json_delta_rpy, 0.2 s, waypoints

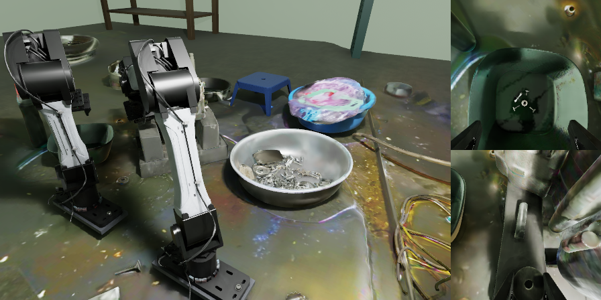R 289 240 174, 51 49 -71, 78 -62 13, 29. L 172 466 176, 34 44 -83, 80 -59 1, 88. Camera -295 -432 565, 73 45 -52, 53 -85 0

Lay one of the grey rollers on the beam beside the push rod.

{"right": {"position": {"x": 6.1, "y": 15.1, "z": 11.3}, "rotation": {"roll": 3.6, "pitch": -1.0, "yaw": 0.2}, "grip": 0.24}, "left": {"position": {"x": -0.4, "y": 0.0, "z": -0.4}, "rotation": {"roll": -0.2, "pitch": 0.0, "yaw": 0.2}}}
